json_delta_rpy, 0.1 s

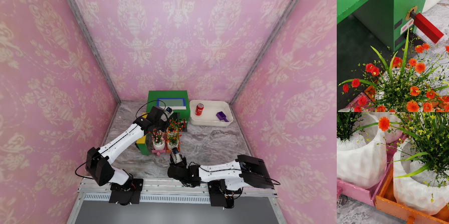R 157 14 118, 80 35 -50, 40 -91 1, 31. L 334 61 229, 52 -45 -73, -66 -75 0, 36. Camera -100 40 889, 63 2 -78, 2 -100 0

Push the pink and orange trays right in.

{"right": {"position": {"x": -1.0, "y": 5.9, "z": -1.6}, "rotation": {"roll": 0.2, "pitch": 0.0, "yaw": -0.6}, "grip": 0.32}, "left": {"position": {"x": 2.2, "y": 2.1, "z": 7.2}, "rotation": {"roll": -0.3, "pitch": -0.6, "yaw": 0.9}, "grip": 0.32}}
